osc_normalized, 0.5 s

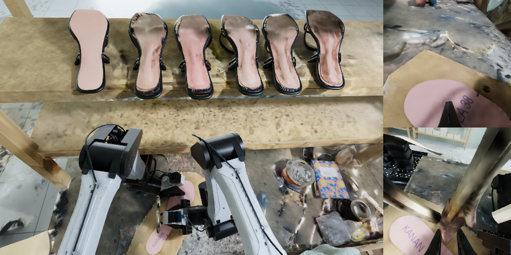R 221 22 72, 9 94 -34, 98 -2 18, 22. L 314 -50 18, -18 -88 -45, -98 16 8, 0. Camera 62 -7 815, 56 -12 -82, -11 -99 7

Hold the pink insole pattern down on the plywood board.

[0.058, -0.049, 0.003, 0.000, -0.017, -0.052, 1.00, 0.001, 0.000, -0.001, 0.002, -0.006, -0.001, 1.00]
